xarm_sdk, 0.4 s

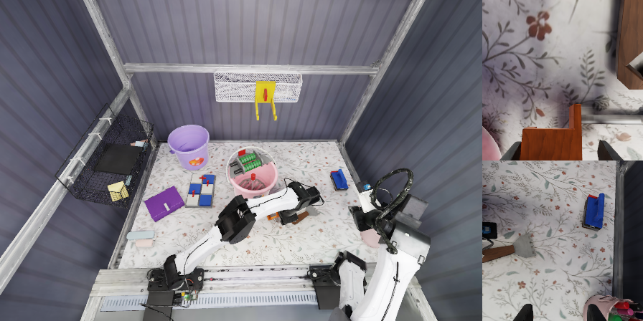R 164 -342 254, 72 -5 -69, 17 -95 25, 41. L 244 -118 43, 23 13 -96, -91 -31 -27, 58. Camera -141 71 878, 64 -2 -76, -2 -100 1
right.set_servo_cartesian([164.0, -341.8, 253.8, 160.5, -42.7, 23.7])
right.set_gripper_position(374)
left.set_servo_cartesian([244.5, -118.5, 42.9, -164.6, 2.8, -70.2])
left.set_gripper_position(527)

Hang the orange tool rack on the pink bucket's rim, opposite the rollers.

right.set_servo_cartesian([164.1, -341.8, 253.8, 160.5, -42.8, 23.8])
right.set_gripper_position(373)
left.set_servo_cartesian([254.2, -118.2, 42.5, -164.1, 1.2, -70.5])
left.set_gripper_position(533)
